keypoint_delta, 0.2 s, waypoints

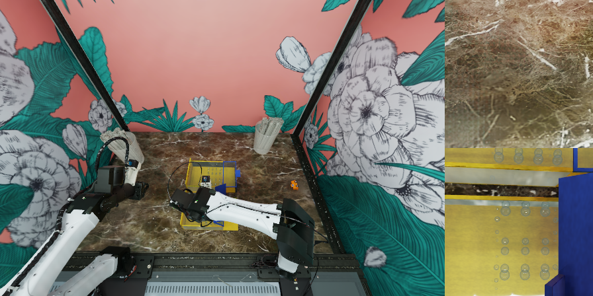R -52 676 255, 6 89 46, 100 -6 -3, 0. L -343 647 324, 8 78 62, 99 -1 -12, 45. Camera 799, 1 77 64, 100 -1 0

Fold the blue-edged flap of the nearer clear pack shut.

R543478497488501500488503500 L500500500504500499496500500
